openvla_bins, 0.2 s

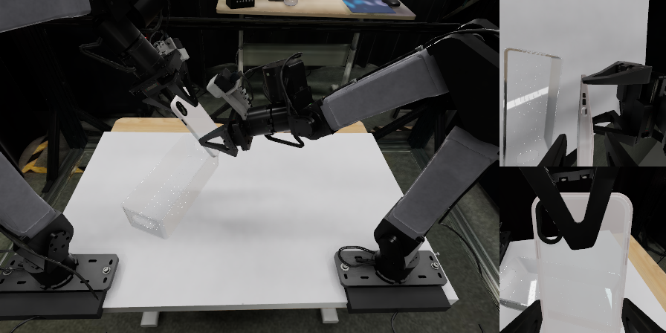R -84 -79 629, -93 10 35, 18 -70 69, 74. L -129 -124 594, 53 58 62, 84 -27 -47, 39. Camera 556, 3 -71 -70

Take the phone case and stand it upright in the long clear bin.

128 127 127 128 127 128 92 128 128 128 128 128 127 55
